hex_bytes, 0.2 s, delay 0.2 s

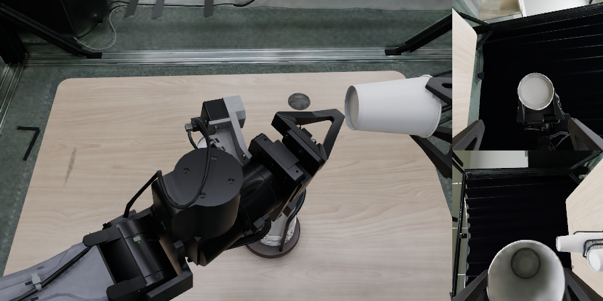R 230 403 329, -82 0 57, -1 100 -2, 76. L 94 407 284, 74 9 66, 16 -99 -5, 91. Camera 718, -2 83 56, 100 3 0

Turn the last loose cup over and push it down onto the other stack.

8008008008008008003277E77D58068347E681D010
